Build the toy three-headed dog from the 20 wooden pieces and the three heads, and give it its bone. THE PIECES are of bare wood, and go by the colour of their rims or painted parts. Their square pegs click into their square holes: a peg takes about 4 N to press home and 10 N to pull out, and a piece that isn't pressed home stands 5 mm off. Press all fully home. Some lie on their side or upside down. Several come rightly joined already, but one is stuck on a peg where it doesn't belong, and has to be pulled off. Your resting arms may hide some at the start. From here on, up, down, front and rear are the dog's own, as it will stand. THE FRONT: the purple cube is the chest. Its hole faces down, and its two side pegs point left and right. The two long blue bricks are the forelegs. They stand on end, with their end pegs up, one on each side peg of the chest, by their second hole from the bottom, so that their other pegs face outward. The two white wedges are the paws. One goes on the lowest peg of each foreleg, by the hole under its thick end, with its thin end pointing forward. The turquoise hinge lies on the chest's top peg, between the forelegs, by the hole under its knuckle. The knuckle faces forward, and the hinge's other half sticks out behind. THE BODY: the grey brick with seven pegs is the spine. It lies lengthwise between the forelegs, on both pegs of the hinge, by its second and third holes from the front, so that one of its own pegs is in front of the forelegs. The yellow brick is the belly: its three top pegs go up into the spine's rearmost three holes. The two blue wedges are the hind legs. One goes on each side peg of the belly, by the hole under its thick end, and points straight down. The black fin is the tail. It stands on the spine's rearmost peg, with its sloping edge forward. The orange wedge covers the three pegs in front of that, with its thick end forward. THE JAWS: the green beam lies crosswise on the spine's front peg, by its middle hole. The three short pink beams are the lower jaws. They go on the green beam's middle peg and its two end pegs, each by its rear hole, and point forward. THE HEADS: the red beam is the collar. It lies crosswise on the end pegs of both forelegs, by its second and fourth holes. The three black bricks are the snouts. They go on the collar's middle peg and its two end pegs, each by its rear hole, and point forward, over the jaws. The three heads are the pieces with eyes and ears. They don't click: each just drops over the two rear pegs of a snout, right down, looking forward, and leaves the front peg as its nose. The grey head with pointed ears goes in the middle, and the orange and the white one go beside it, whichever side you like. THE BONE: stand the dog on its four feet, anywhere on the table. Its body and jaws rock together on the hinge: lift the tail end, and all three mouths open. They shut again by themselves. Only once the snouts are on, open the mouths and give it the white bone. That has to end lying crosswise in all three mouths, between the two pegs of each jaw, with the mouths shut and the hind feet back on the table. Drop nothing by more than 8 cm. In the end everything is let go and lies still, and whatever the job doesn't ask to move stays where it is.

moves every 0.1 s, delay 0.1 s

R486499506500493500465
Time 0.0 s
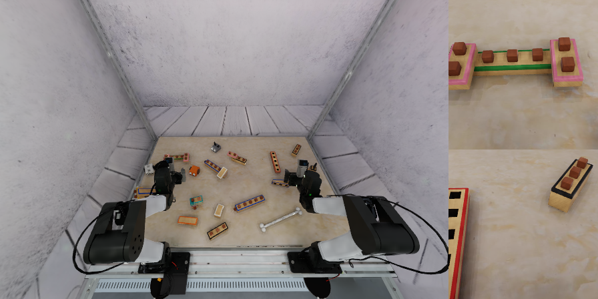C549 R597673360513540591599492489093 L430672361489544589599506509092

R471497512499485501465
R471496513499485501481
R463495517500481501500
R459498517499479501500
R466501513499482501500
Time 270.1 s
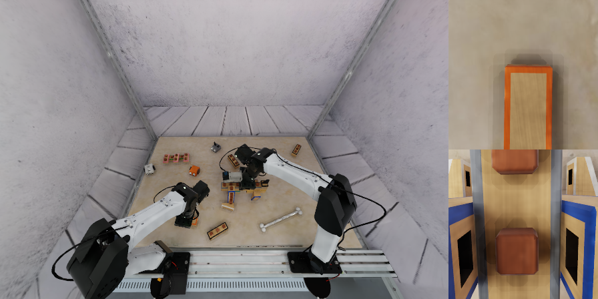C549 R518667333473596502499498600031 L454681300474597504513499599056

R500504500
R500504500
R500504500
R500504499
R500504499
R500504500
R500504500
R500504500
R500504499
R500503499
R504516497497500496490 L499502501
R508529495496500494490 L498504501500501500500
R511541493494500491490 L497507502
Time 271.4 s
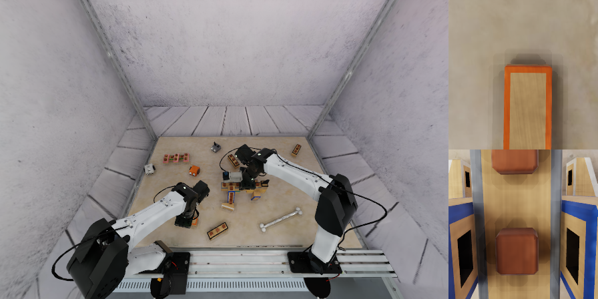C549 R518667333472596502499498600031 L454681300475597504513499599056

R515552490493501489490 L496509501499502501500
R517557488491501487490 L494515500
R517560488491501487490 L492521501
R518560488490500486490 L491524501
R517556488490500486490 L492524503
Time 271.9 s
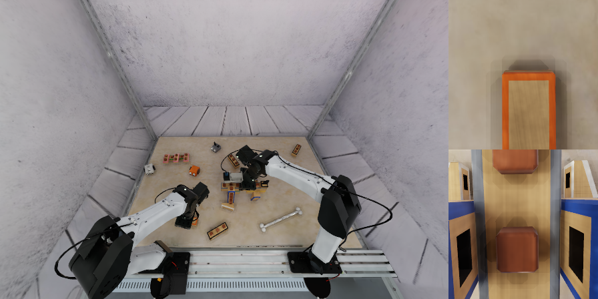C549 R518668333470595504499495600031 L453686300474597504515500599056

R514543491492500488490 L495518505
R511533493493500490490 L496513505
R508526495494500491490 L496509505
R510531493492500490490 L496506503
R508525494493500491490 L495506501
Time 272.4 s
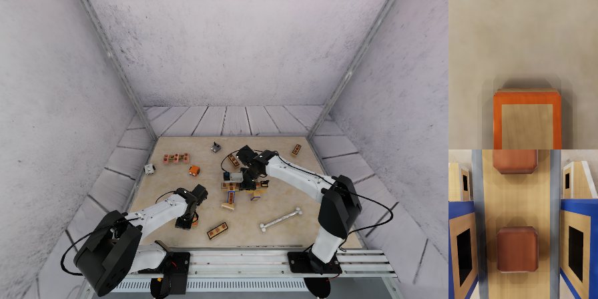C549 R518668333469595504499496600031 L452692301475597504516500599056

R506520495494500492490 L495506500
R505516496495500493490 L494506500
R505513497496500494490 L494505499
R504510498497500494490 L494505500
R503507499498500495490 L494505499
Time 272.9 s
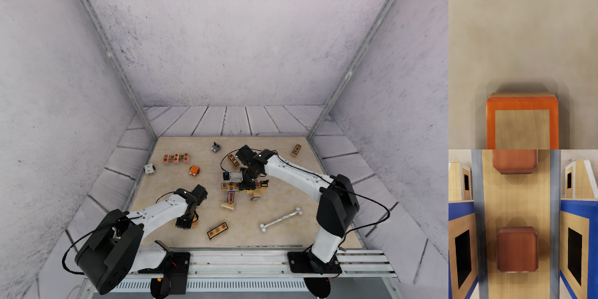C549 R518668333470595503499497600031 L452693301475597505516499599056

R502505499498500496490 L494505499
R501502500499500496490 L494504499
R501501500499500497490 L494504499
R501501501499500496490 L494503499
R501502501499500497490 L495503498
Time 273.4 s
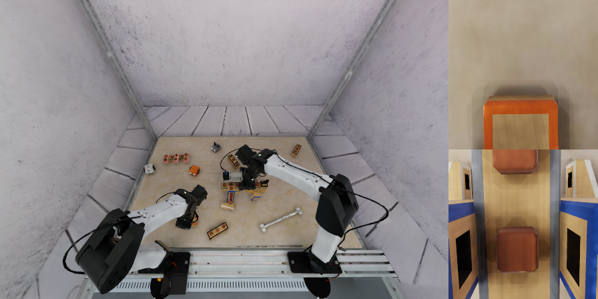C549 R518668333471596502499498600031 L452693301475597505516499599056

R501502500499500497490 L496502499
R501503500499500497490 L497501499
R501503500499500497490 L498501500
R501503500500500497490
R501504500
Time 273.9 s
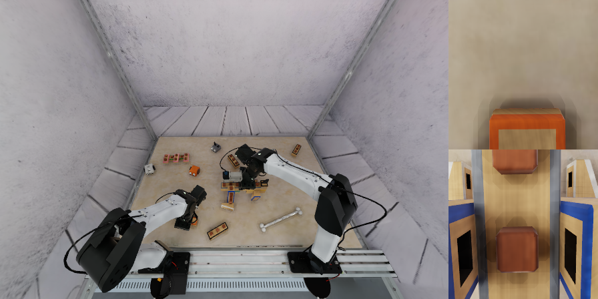C549 R518667333471596501499498600031 L450694301474596504516500599056

R501504499
R501503500
R501503500
R501503500
R501503500
